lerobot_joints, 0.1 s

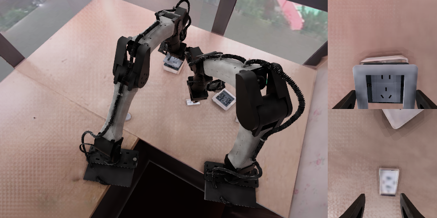R joints 28 107 71 -50 0 101, 310 -67 43, 7 3 -100, -96 -28 -7, 51. L joints -20 139 127 -63 -1 -1, 502 47 73, 25 -8 -97, -33 -94 0, 86. Camera -114 6 733, 44 7 -90, 15 -99 0
{"right_j1.pos": 27.8, "right_j2.pos": 107.3, "right_j3.pos": 71.4, "right_j4.pos": -49.9, "right_j5.pos": 0.2, "right_j6.pos": 101.3, "right_grip.pos": 54, "left_j1.pos": -20.3, "left_j2.pos": 139.1, "left_j3.pos": 126.8, "left_j4.pos": -62.7, "left_j5.pos": -0.7, "left_j6.pos": -1.0, "left_grip.pos": 91}

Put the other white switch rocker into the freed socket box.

{"right_j1.pos": 27.7, "right_j2.pos": 109.6, "right_j3.pos": 71.4, "right_j4.pos": -49.8, "right_j5.pos": -0.2, "right_j6.pos": 101.7, "right_grip.pos": 53, "left_j1.pos": -20.8, "left_j2.pos": 137.3, "left_j3.pos": 124.6, "left_j4.pos": -61.0, "left_j5.pos": -0.9, "left_j6.pos": -1.6, "left_grip.pos": 75}
